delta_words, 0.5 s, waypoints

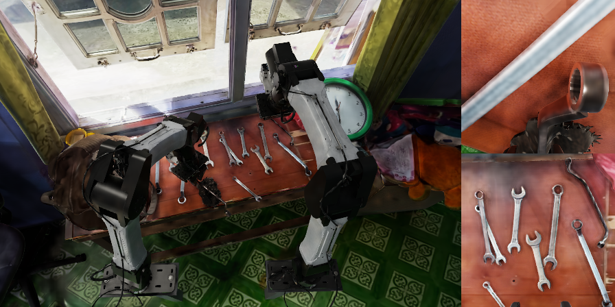R 121 622 513, -9 93 36, 97 1 23, 28. L -101 809 384, 13 98 -15, 64 3 77, 23. Camera 848, 1 86 52, 100 -1 0

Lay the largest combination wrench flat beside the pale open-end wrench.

R right 3 down 24 away 7 tipnear 2 cw 1 tipright 1 close 1 L left 2 up 32 away 4 tipaway 2 open 1
